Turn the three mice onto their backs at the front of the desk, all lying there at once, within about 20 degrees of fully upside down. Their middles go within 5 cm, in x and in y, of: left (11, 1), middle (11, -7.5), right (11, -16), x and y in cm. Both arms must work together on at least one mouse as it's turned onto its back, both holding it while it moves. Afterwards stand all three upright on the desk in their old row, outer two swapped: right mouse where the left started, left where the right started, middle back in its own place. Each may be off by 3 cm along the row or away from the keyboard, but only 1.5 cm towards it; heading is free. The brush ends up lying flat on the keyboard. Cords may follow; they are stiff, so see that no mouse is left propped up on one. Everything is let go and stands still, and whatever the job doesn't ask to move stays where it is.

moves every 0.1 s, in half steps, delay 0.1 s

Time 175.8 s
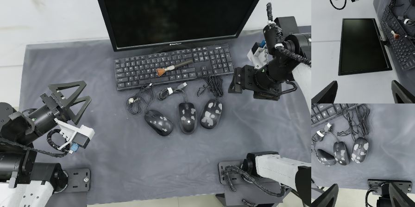C572 R562661311476597500597524493076 L458641304575512565491599492082

R494488508506500506500
R496492504
R498498502
hold
hold
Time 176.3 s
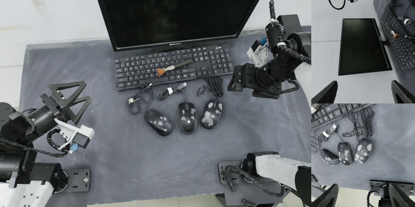C572 R561660311474596502596526494076 L458641304575512565491599492082

hold
hold
hold
hold
hold
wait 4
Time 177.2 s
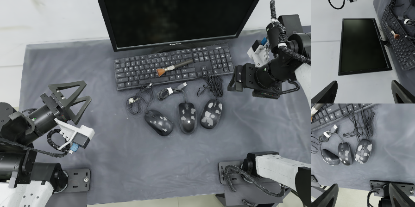C572 R561659312474596503596527494076 L458641304575512565491599492082

hold
hold
hold
hold
hold
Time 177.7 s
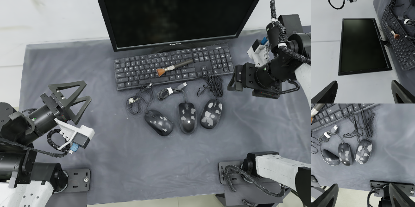C572 R561659312474596503596527494076 L458641304575512565491599492082

done
